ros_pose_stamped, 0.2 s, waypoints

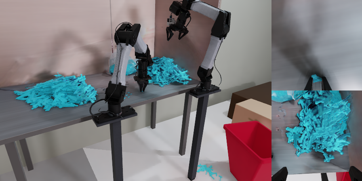R 272 -258 312, 44 -1 -90, -1 -100 0, 95. L 215 24 13, 0 1 -100, -22 -98 -1, 15. Camera -767 620 505, 80 -45 -40, -49 -87 0
right_pose: {position: {x: 0.2723, y: -0.2575, z: 0.3116}, orientation: {x: 0.974, y: -0.007, z: 0.227, w: 0.001}}
right_gripper: {position: 0.0946}
left_pose: {position: {x: 0.2145, y: 0.0241, z: 0.0130}, orientation: {x: -0.994, y: 0.110, z: 0.002, w: 0.005}}
left_gripper: {position: 0.0147}

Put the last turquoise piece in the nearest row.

right_pose: {position: {x: 0.2723, y: -0.2575, z: 0.3117}, orientation: {x: 0.974, y: -0.007, z: 0.227, w: 0.001}}
left_pose: {position: {x: 0.2152, y: 0.0249, z: 0.0434}, orientation: {x: -0.986, y: 0.166, z: -0.018, w: -0.018}}
left_gripper: {position: 0.0121}
